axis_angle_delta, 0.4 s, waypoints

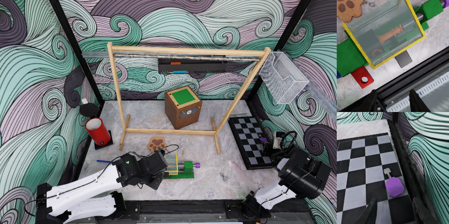R 320 -512 76, 87 -14 -47, -16 -99 0, 47. L 103 122 165, 22 -26 -94, -48 -87 12, 45. Camera -128 68 888, 65 0 -76, -1 -100 0

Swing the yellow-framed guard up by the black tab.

right gripper: 4.8
left position: 0.9 -3.0 0.9; rotation: 0.07 -0.27 0.96 25.5; gripper: 4.4
